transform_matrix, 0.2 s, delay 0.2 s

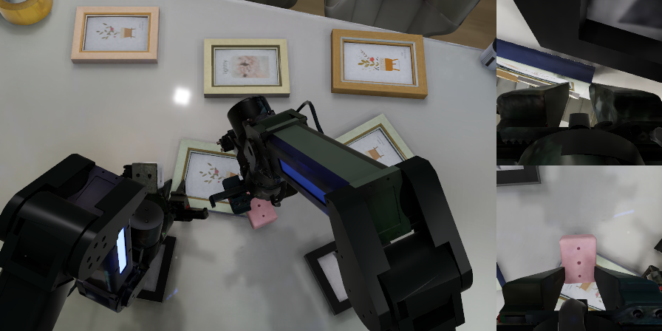R 382 -54 66, -2 7 -100, -38 92 7, 36. L 418 90 19, 81 -24 -54, 9 96 -28, 23. Camera 153 -13 846, 35 -3 -94, 2 -100 4
right matrix: -0.925 -0.380 -0.023 0.382 -0.380 0.922 0.071 -0.054 -0.006 0.075 -0.997 0.066; gripper: 0.036
left matrix: -0.583 0.090 0.807 0.418 -0.178 0.955 -0.236 0.090 -0.793 -0.281 -0.541 0.019; gripper: 0.023

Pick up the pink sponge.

right matrix: -0.989 -0.145 -0.019 0.417 -0.146 0.986 0.078 -0.056 0.008 0.080 -0.997 0.059; gripper: 0.024
left matrix: -0.576 0.022 0.817 0.399 -0.238 0.952 -0.193 0.037 -0.782 -0.305 -0.543 0.021; gripper: 0.000
